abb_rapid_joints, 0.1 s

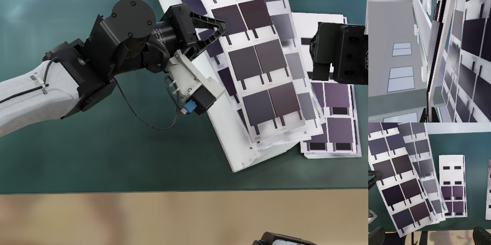R joints -13 76 99 -85 -6 -11, 270 -357 311, 46 -1 -89, -3 -100 0, 92. L joints -52 129 88 30 18 94, 354 -226 166, 33 -93 -19, -6 18 -98, 3. Camera -11 -6 1021, 25 -18 -95, -4 -98 17
T_ROB_R: MoveAbsJ [-13.4,76.4,98.6,-85.0,-5.7,-10.5], vmax, fine, tool0;
T_ROB_R: g_MoveTo 92.2;
T_ROB_L: MoveAbsJ [-51.9,129.1,88.1,29.9,18.2,93.6], vmax, fine, tool0;
T_ROB_L: g_MoveTo 2.7;

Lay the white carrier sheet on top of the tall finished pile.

T_ROB_L: MoveAbsJ [-51.8,132.5,88.9,31.4,19.3,93.6], vmax, fine, tool0;
T_ROB_L: g_MoveTo 0.0;
